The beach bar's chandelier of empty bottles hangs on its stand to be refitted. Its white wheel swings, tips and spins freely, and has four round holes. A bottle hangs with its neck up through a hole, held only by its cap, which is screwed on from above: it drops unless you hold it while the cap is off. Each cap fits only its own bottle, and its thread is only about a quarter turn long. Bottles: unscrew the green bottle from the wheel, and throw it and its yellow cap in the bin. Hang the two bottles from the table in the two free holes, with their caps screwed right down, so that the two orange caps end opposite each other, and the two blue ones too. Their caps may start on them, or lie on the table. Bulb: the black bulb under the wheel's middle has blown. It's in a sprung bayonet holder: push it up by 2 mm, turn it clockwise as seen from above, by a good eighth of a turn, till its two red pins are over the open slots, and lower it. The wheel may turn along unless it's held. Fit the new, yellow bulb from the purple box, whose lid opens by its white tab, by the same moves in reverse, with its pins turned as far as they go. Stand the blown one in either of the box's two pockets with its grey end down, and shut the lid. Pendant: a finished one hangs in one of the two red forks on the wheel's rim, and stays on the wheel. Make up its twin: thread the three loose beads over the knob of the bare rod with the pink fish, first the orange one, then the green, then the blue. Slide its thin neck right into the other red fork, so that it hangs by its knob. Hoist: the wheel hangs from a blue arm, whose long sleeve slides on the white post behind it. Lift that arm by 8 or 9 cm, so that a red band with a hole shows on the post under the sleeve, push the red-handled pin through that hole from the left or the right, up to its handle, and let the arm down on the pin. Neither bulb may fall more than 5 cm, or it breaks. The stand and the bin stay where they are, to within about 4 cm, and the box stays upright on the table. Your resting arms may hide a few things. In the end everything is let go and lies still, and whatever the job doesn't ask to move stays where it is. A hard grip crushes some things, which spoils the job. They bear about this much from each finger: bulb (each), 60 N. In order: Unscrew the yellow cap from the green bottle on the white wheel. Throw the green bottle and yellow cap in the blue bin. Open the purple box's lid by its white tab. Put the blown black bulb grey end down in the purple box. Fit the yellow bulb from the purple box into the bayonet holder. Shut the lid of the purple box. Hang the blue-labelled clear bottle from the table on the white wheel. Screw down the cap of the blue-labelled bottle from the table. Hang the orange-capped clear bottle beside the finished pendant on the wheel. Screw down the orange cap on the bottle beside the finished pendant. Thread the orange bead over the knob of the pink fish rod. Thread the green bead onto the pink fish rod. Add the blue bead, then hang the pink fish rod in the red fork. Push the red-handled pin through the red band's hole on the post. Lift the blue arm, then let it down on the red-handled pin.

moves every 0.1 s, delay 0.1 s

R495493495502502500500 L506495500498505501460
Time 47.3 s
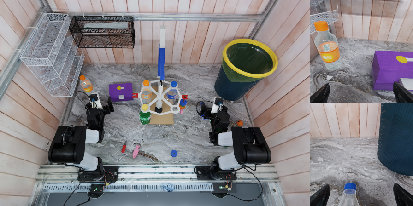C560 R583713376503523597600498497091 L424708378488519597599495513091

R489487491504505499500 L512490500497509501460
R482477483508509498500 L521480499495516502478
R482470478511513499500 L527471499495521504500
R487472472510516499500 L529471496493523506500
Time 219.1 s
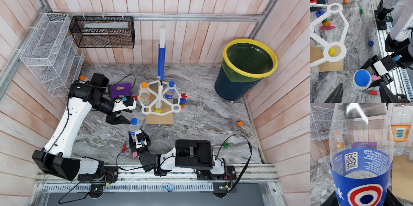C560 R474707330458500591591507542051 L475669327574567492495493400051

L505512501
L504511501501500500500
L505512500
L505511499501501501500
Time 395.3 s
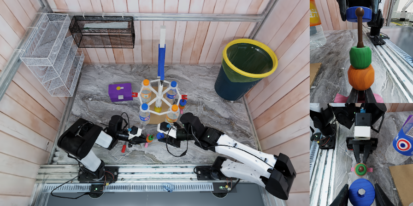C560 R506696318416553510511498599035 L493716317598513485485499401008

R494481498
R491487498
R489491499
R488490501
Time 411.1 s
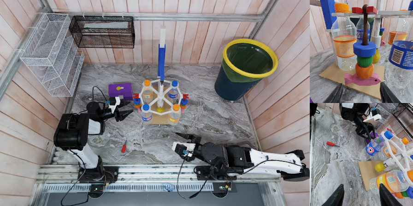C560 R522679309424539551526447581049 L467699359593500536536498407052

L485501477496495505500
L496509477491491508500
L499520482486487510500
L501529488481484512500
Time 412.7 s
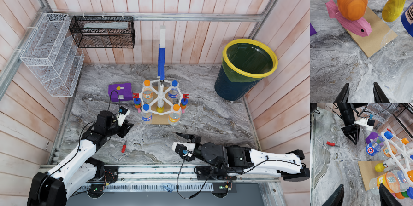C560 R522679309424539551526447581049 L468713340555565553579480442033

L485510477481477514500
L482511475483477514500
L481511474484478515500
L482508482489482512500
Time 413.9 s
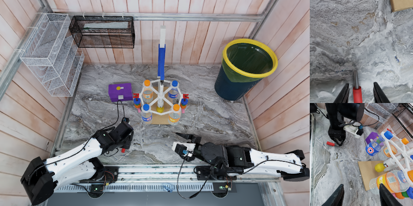C560 R522679309424539551526447581049 L463725322515592537597493478033

L492497495498494506500
L492497494498494506500
L492497495498495505500
L493494498499496504500
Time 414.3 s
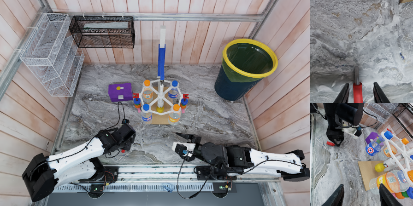C560 R522679309424539551526447581049 L463727319509594534598497482033

L493493501500497503500
L494493501501498503500
L495493502501498503500
L494493502501498503500
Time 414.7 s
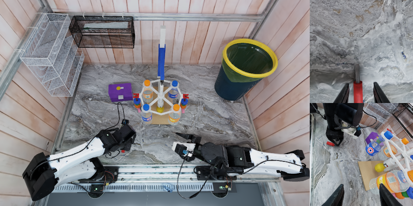C560 R522679309424539551526447581049 L462726319508594533599497483033

L495494501
L496497500
L497499499
hold
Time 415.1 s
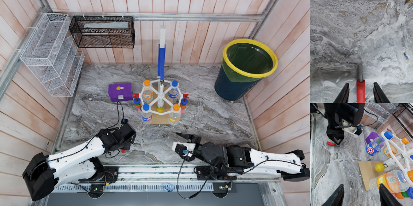C560 R522679309424539551526447581049 L461725320505594534599500485033

hold
L502499501
L502499501
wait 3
L501506502
L501513503
L501519504
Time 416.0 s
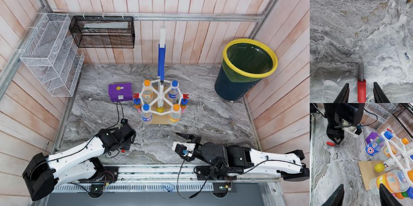C560 R522679309424539551526447581049 L461725320505594535599500485033

L499523502
L498523501
L498517501
L498515501
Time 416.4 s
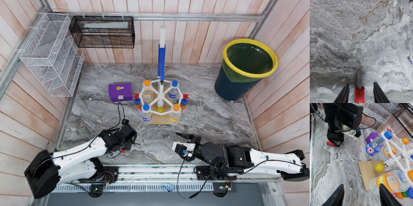C560 R522679309424539551526447581049 L462729321506593535599500485033

L497515500
L496517499
L496518498
L496517498
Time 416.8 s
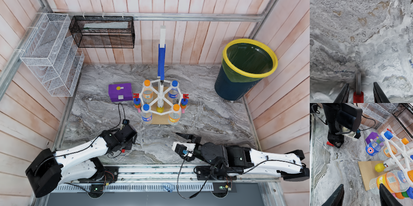C560 R522679309424539551526447581049 L462731322506593536599499485033

L496514498
L495512498
L495510497
L495510496
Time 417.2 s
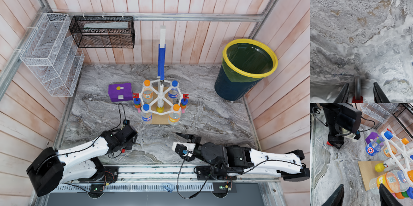C560 R522679309424539551526447581049 L463733322507593536599499485033

L495510495497501501492
L494510495497501501492
L495509496497501501484
L499505497498501500485
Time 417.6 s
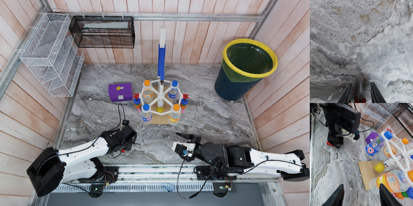C560 R522679309424539551526447581049 L461734322506593535599500485023

L501502499499501500487
L501501499500500500491
L500501499500500500494
L500501499500500500495
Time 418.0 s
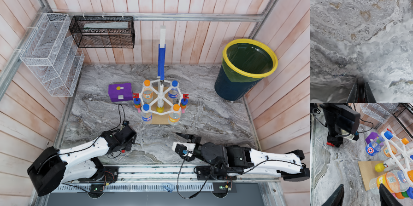C560 R522679309424539551526447581049 L461735322506594534599500485007

L500501499500500500495
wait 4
R494501500500502501494 L500485500
R487502501501504502494 L500470500499499499494
R488502502501504502488 L500470500
R482504505502507503491 L506461504498493493494
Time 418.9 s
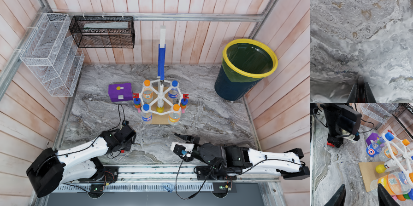C560 R520679309423539551527447581042 L461732321506594534599499484007

R477505507503510506495 L506460503494488490494
R470508506504513507500 L509459505491483486494
R468511507505515507500 L512459506491481483494
R470507508505516510500 L514463505490481482494
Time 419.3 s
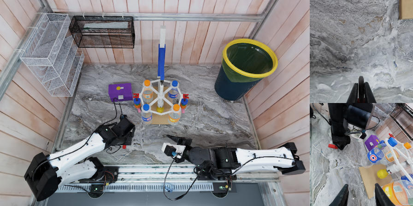C560 R511681309425536556532446578036 L464721324512594532599488495007

R472502509505517512500 L515465504489481482494
R474500509505518513500 L518462506489482481494
R474498509505518513500 L520460506489482481494
R473495509505518512500 L520459504489482480494
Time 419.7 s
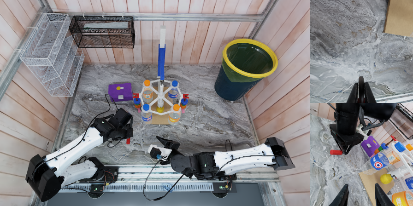C560 R500686309431530566544444571036 L468711328523593527595472515007

R474490508504518513500 L519461501489482481494
R482484507503514512500 L513471499490486485494
R487485506503512511500 L511474497491488487494
R492489506503511508500 L510476497492489488494
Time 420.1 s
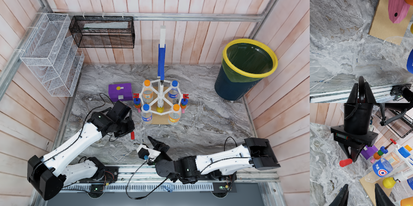C560 R491686311438523575556446562036 L473702329534591524586459532007

R491493505503510505500 L511474498493490488494
R492496504502509504500 L510474500494491489494
R497497503502507503500 L507478500496493492494
R498498502502506502500 L506481500496494493494
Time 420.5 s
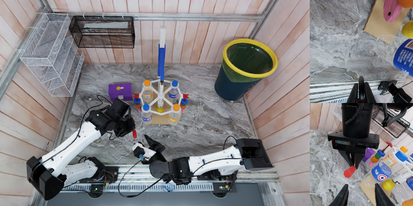C560 R486684312443518580563448557036 L475697329540589522579454541007

R498499502502506501500 L505482499497495493494
R497499502502506501500 L506481500497495493494
R496499502502506501500 L506480501497495493494
R497500502502506501500 L506479501498495492494
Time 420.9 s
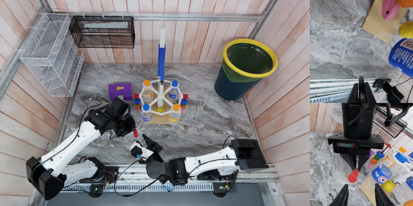C560 R484684312445516582566449555036 L477695329543588521575452546007

R499500501502505500500 L505482501498496494494
R502501501501504500500 L504485500499497495494
R504500500501503499500 L503486501500498496494
R504501501501503499500 L502487501500499496494
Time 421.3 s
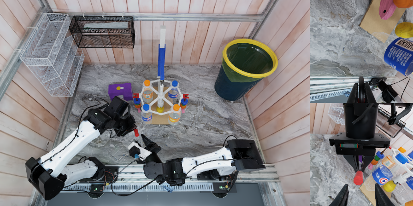C560 R483684312447515583568449553036 L477693329545587520572451550007

R503501501501503499500 L502487501501499497494
R503501501501503499500 L502487501501499497494
R503501500 L502489501
R502502500 L501493500
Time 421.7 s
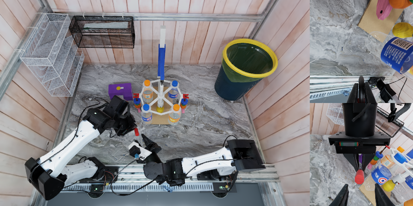C560 R483683312448514584569450552036 L478692329546586521570450550007

R502503500 L500496499
R501503500 L500498499
R500502500 L500498500
R500502500
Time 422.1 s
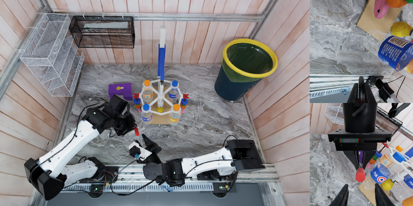C560 R484684312449514585570449550036 L478690329547586521570449550007

hold
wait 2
R497502505
R494503511
R491504514
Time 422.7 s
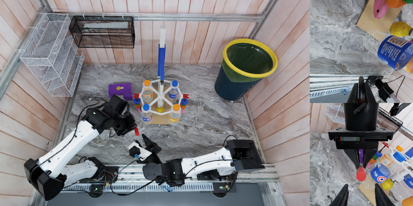C560 R484684312449515585569448550036 L478690329547586521570449550007

R490502515
R490500513500497502500
R491497508500496503500
R491497507500496503500
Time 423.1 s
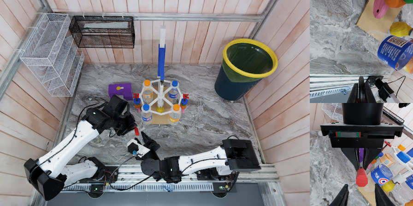C560 R482686317451515586569447549036 L478690329547586521570449550007

R492499507500497502500
R492501508
R492501509
R493499507500497502500
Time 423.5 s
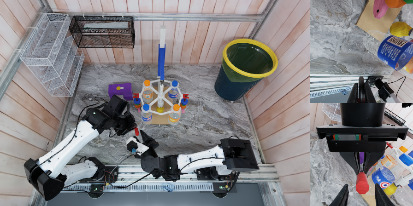C560 R481687318450515585569448550036 L478690329547586521570449550007

R494496505500497502500
R494495503500497502500
R495496502500498502500
R496496502500498502500
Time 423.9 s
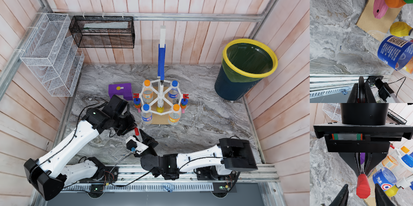C560 R480687319449515585569447550036 L478690329547586521570449550007

R496496502500498502464
R497496502500498502464
R497497501500499501484
R497498500500498501484
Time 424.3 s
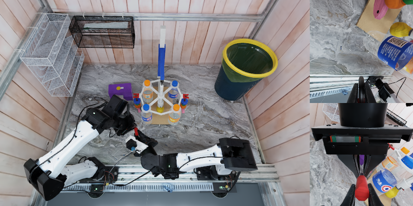C560 R480687320449514585569448550016 L478690329547586521570449550007

R498498500500499501484
R498498500
hold
hold
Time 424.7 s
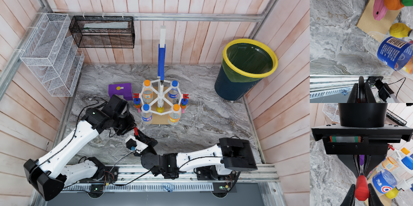C560 R480687320449514585569448551016 L477690329547586522570449550007

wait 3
L501501500499500499524
L501501500499500499524
L501501500499500500518
R503502500 L499502499
R504505501 L498502499
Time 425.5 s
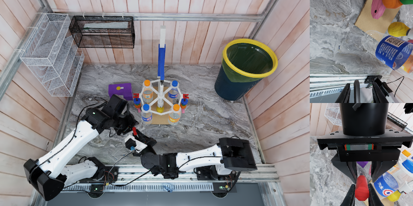C560 R478685320447513584569450552016 L478690329548585521569448551030

R504505501 L497501500
R504505501 L492491497
R504505500 L486482495
R504505501 L480473500505503500526
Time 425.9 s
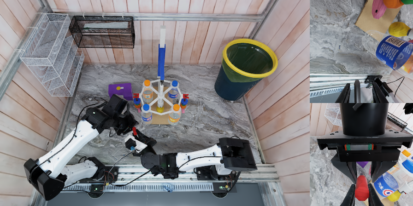C560 R478685320447513584569450552016 L478689329548585521569448551030

R504505501 L476470506509507499526
R503504500 L478477511513511498513
R503503500 L483484514515515498500
R510495498496500503490 L487490515517517498500
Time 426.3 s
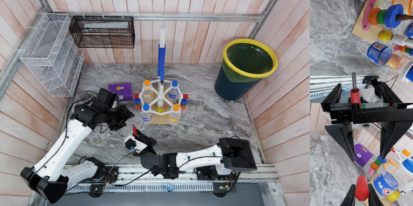C560 R479686320447514584569449552016 L471680334550582528568443546055

R516487495493499507490 L490489518519518498500
R525475492488498512490 L493488521520518497500
R529465490485497517490 L494489522521518497500
R522473490487497514490 L498492517516515497500
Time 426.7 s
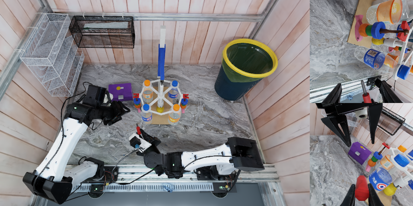C560 R484682320448516584572456553016 L466677340555576534571436528055

R521480489485495512490 L499492518516515497500
R521484488484495511490 L498492519517515497500
R517486489486494509490 L498493517515512497500
R520477491485495513490 L499491519517513497500
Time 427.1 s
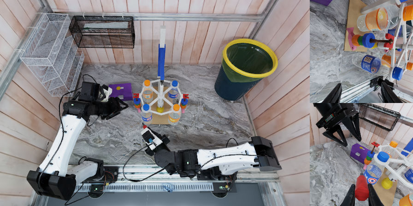C560 R493674318445519581577473558016 L464676345561570538571431513055

R522473493484494514490 L500491520518514496500
R518475494486495513490 L499493518515512497500
R522471498485495515490 L500493519516512497500
R524472502485495515490 L501491520517513496500
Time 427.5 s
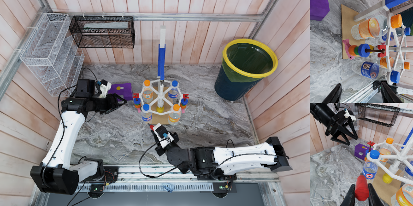C560 R500667316440522577577491563016 L462675351566564540570429498055

R521477503486495512490 L501491519516512496500
R523475505486495513490 L501490520517512496500
R524475508486494514490 L503488520518513496500
R524478509486494513490 L502487520518512496500
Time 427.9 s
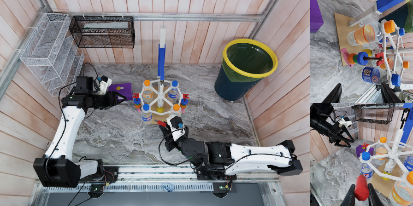C560 R509661320437524574577508563016 L462675356571557540567427485055

R525475509486492514490 L503487522519512496500
R523474509486491515490 L503485523520512496500
R520477508487490514490 L503484521519511496500
R519478508487489515490 L503484523520511496500
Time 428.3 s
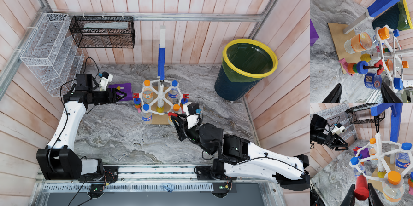C560 R520656327436525573577526558016 L462674362576551540563428471055

R518478509487487516490 L504485524520512496500
R513479507488487515490 L504486522519511496500
R510480506488484516490 L505487523519511496500
R508479506489482518490 L505486522520511496500
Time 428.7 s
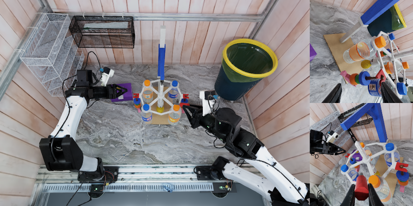C560 R532653337435527572574543551016 L462674369581543539558431457055

R507480507491483517490 L505485521520511496500
R504482509491483517490 L505486522520511496500
R501482510492482518490 L506487522520511496500
R503479512494484517490 L506487521519510496500
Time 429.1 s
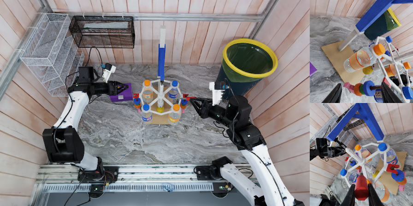C560 R539654345430528566566561544016 L464673375585536537552435444055

R504478517495485518490 L508489521519511496500
R504476519497485518490 L509488520520511496500
R505476519498487517490 L510488519519511496500
R504478522498487516490 L512490519519511496500
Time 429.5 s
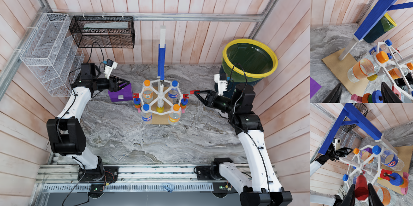C560 R544656355424527560554576535016 L465673382589529535546441433055

R504480524498488516490 L514490520520512495500
R503479523499489515490 L516491518519512496500
R501483526498490515490 L517492517519512496500
R499485528498491516490 L519492517520512496500
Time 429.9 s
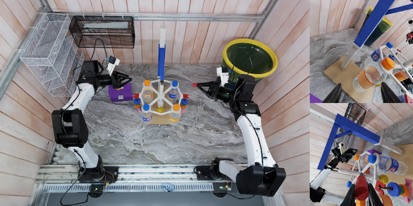C560 R548657366419522554541587526016 L468674389592522531538449423055

R499485528499492515490 L518492516519512496500
R497488531498492514490 L520494516519512496500
R495489532498493514490 L520495516519511496500
R493490534498493514490 L521495515519511496500
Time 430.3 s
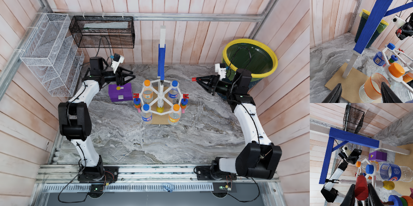C560 R549661377415516551527595516016 L472675395595516526530458414055

R491492534498493514490 L521496514518511496500
R489491535498493514490 L521496514518511496500
R486491535498493513490 L521496514517510496500
R488486521502493510490 L516495509513508497500
